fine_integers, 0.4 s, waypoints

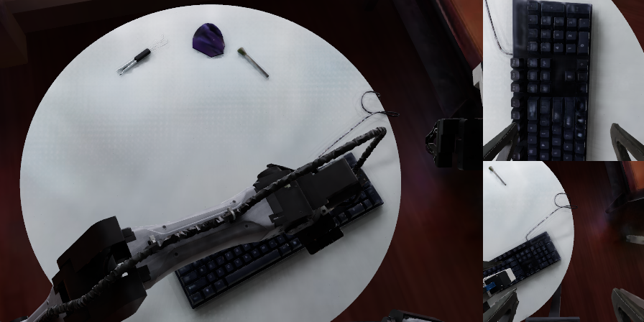R 276 -356 311, 46 -1 -89, 1 -100 1, 93. L 230 -174 94, 19 -36 -91, -88 -47 0, 93. Camera 21 0 868, 37 -6 -93, -2 -100 5
27646,-35615,31112,30388,230,7492,9320,23010,-17433,9437,24744,-14807,5244,9320

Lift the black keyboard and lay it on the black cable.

27646,-35615,31113,30388,230,7493,9320,20930,-20905,8485,24207,-14899,5892,9320
